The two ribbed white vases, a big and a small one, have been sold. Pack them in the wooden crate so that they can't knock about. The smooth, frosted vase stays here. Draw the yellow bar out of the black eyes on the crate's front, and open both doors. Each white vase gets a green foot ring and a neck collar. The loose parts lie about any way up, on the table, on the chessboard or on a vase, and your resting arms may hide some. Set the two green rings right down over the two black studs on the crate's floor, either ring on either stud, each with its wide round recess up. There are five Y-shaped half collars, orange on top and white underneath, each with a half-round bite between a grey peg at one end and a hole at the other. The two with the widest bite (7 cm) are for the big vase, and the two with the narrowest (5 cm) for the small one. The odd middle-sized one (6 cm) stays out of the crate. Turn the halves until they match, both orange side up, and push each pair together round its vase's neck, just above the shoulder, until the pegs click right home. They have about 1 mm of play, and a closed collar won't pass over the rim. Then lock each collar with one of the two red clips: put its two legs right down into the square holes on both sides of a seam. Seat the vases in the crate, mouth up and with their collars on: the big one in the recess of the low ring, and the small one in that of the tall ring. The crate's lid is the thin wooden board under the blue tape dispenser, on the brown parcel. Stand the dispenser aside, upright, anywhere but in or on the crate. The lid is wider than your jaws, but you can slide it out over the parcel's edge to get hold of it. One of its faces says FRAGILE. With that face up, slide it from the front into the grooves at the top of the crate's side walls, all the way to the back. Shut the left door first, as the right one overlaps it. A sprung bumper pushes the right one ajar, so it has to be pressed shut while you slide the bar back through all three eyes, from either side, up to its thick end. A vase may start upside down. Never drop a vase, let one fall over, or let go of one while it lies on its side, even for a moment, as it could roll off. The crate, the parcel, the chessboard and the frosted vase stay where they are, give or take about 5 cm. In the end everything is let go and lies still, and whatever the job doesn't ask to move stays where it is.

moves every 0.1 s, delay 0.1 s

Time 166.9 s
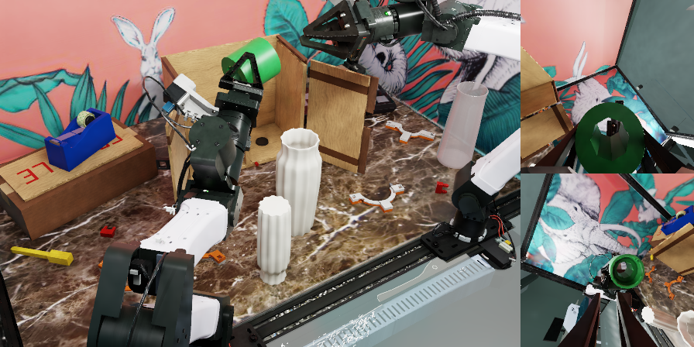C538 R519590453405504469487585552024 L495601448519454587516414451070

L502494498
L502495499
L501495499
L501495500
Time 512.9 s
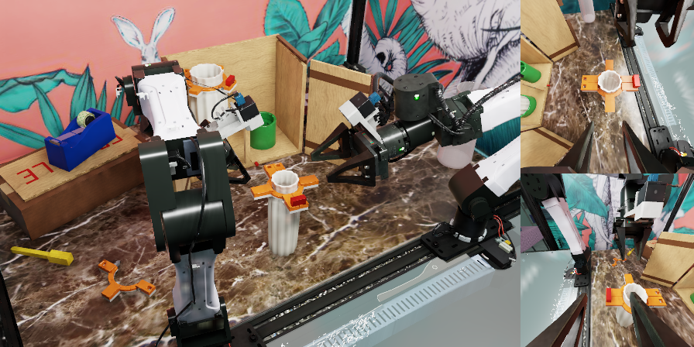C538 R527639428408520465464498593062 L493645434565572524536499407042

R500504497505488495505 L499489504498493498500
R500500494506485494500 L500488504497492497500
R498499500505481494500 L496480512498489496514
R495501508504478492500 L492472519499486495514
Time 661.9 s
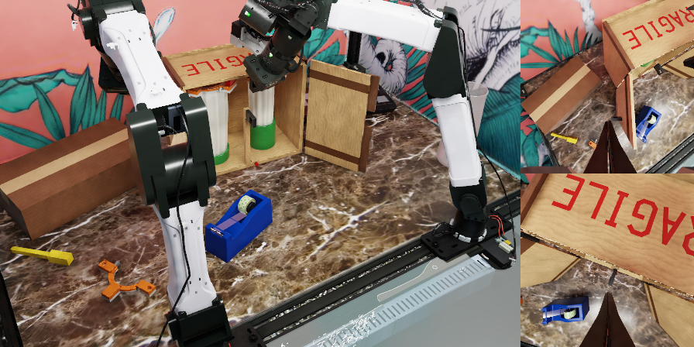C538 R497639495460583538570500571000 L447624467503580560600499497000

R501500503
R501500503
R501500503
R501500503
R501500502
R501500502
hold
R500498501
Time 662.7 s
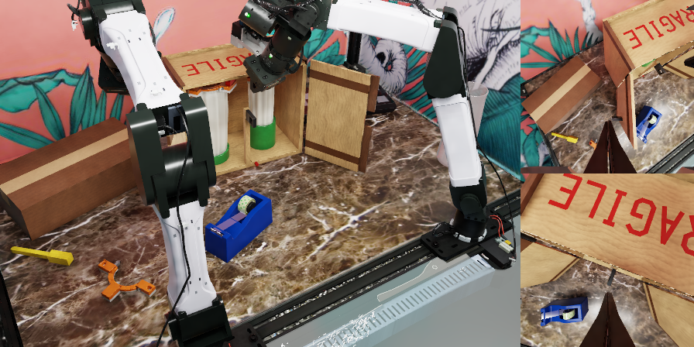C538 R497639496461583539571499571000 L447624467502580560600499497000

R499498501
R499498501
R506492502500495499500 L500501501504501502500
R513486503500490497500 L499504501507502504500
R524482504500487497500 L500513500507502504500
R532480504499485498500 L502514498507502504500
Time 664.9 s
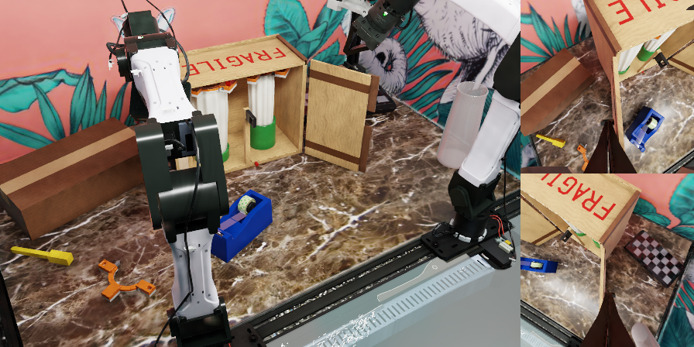C538 R548625512451581531551498586000 L459637465498580560600503499000

R514505506496493503500 L537494515504498500500
R505506502496494503500 L528494517504497500500
R500504499497495503500 L526495523503498500500
R498502499498495502500 L527494528503498500500
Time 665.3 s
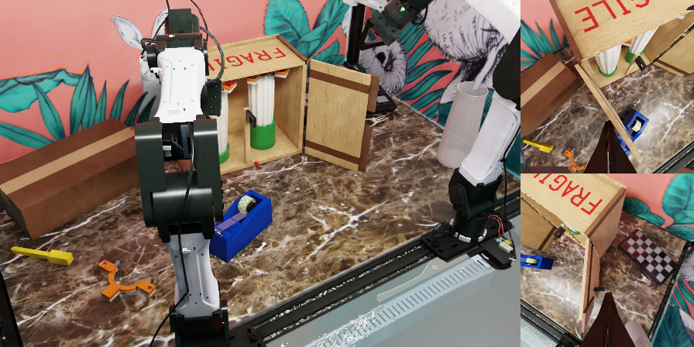C538 R555625516449581530550499587000 L472637468500580560600502496000

R498501500499496502500 L522494525504498500500
R497500499499497502500 L522495528504499500500
R496500499499497502500 L520495532503499500500
R496500499499497502500 L517493530504499500500
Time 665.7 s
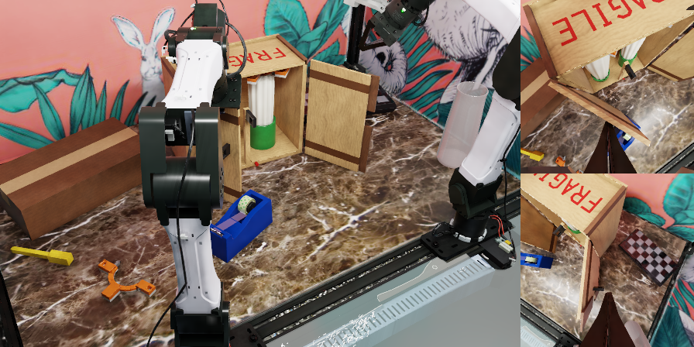C538 R555625516449581530549499587000 L480637476501580560600502496000

R496500499499497502500 L515498532501499500500
R496500499499497502500 L512501532499499501500
R496500499498497502500 L507500535
R496500499498497502500 L505502530
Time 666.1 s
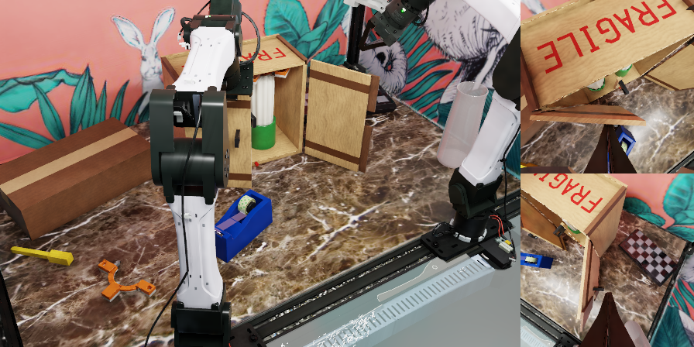C538 R555625516449581530549499587000 L485637487501580560600502496000

R496500499499498502500 L499502520499501501500
R497500499499498502500 L496499517
R497500500499498502500 L496499517500502500500
R497501500498498502500 L497499518500503500500
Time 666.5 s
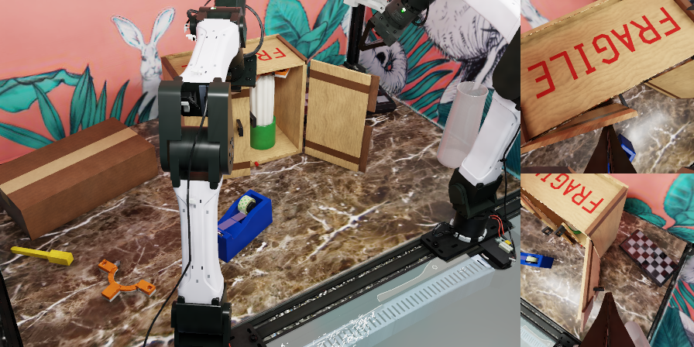C538 R555625516448580529548499588000 L486638495501580560600502495000

R497501499498498502500 L497501512
R497501500498498502500 L497501506
R497501500 L501495490501502500500
R497501500 L504488479502502500500
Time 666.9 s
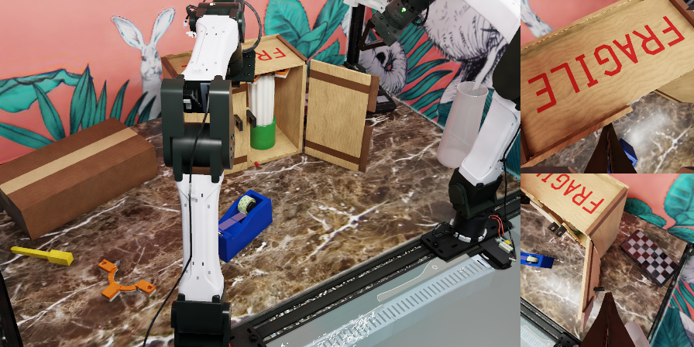C538 R555625516448580529548499588000 L485638499501580559600502495000

R497501500 L496487468504503500500
R497501500 L488481463507503500500
R497501500 L484480464508503500500
R497501500 L483483472508502500500
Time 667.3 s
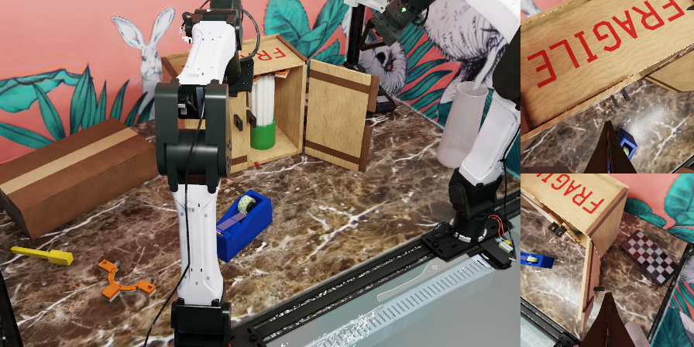C538 R555625516448580529548499588000 L484638489502581558600502494000

R497501500 L487489479506502500500
R498501500 L492495483504503500500
R498502501 L496496490503503500500
R499502501 L496495490504502500500
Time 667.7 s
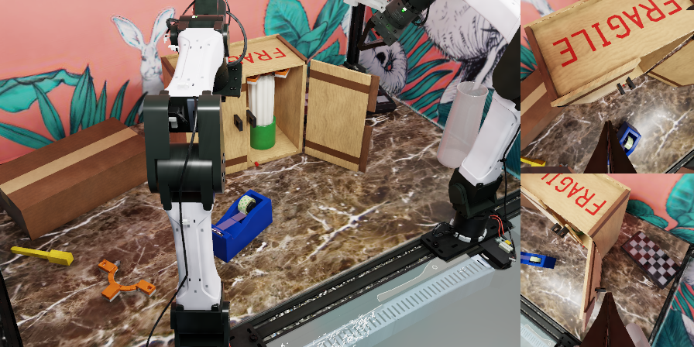C538 R554625515446580528547500588000 L479636481502580560600502494000

R499502501 L496494490504502500500
R499502502 L495494489504501500500
R499502502 L495492490504501500500
R499502502 L496492491504501500500
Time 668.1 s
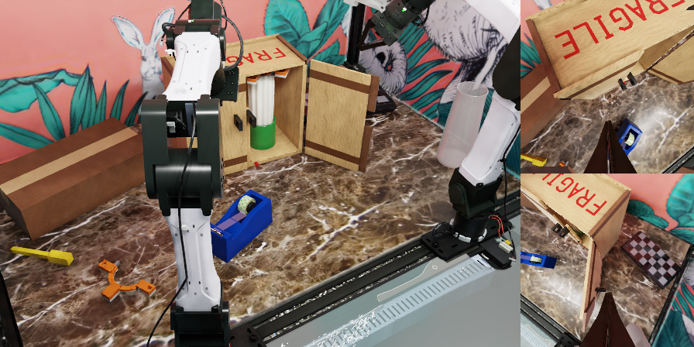C538 R554625515446580528547501588000 L478636479502580560600502494000

R499502502 L497497494501500499500
R499502502 L498501497499499498500
R500502501 L499502498499499497500
R500501501 L500501498
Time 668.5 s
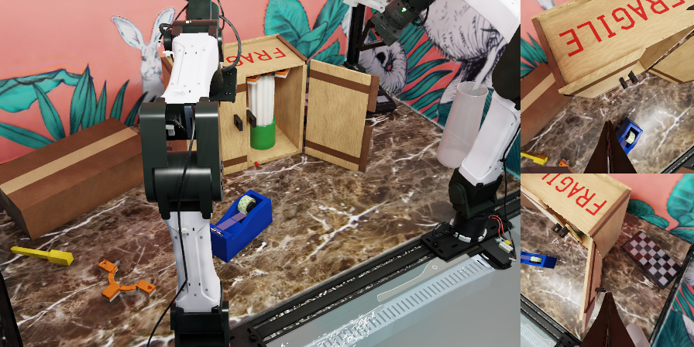C538 R554625516446580527547501588000 L477636477501580560600502495000

hold
hold
hold
R498499504504500502500 L492504495499491499514
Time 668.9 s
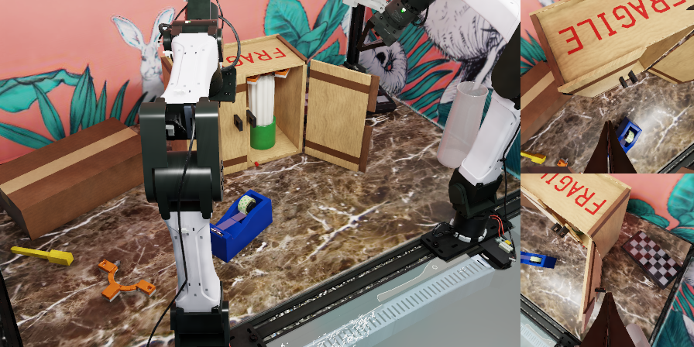C538 R554625516446580527547501588000 L477636477502580560600501495000

R497499508508501504500 L484508490498483500512
R498509508508501504500 L474510486499477499526
R500515505506501503500 L467510482501474499517
R500514501504502502500 L461509479503474500519
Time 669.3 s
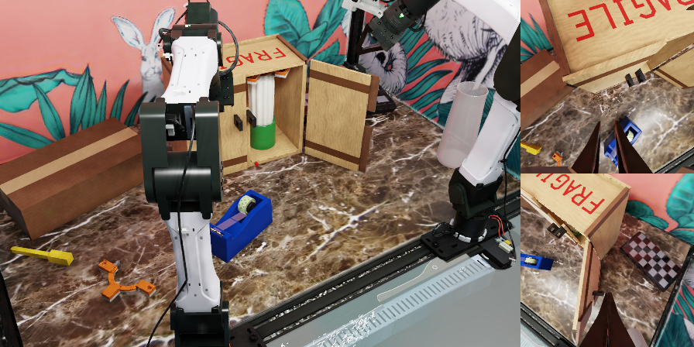C538 R554629517445579529547500588000 L474640475496582557600498509024

R498513498503502501500 L459508479505476500510
R497509497502503501500 L466507483505481501505
R497503495502504501500 L467510484504483501500
R495498493503505500500 L467512484503484501500
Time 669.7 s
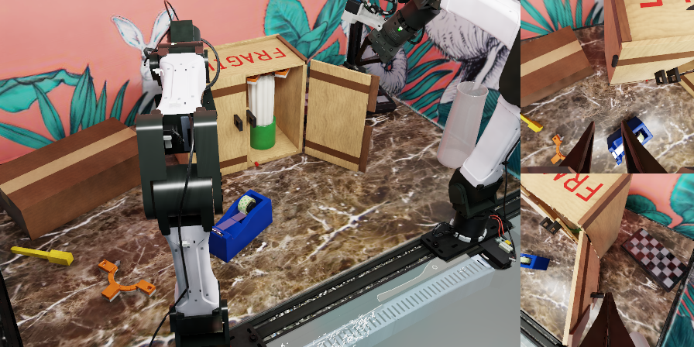C538 R554635516446579530548500588000 L462645467485583554595497532037

R495497490503505500500 L463515480502483501500
R498497492503505500500 L473508486503487502500
R498498492502505500500 L474508486503488502500
R497498492502504500500 L472509485503488502500
